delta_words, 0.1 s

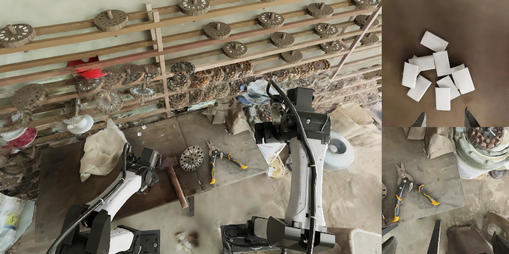R 257 605 389, -1 88 47, 100 -2 5, 92. L -210 873 329, -18 94 28, 83 -1 56, 35. Camera 912, -1 82 57, 100 2 0

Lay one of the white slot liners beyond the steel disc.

L left 1 down 2 near 2 tipleft 1 close 1
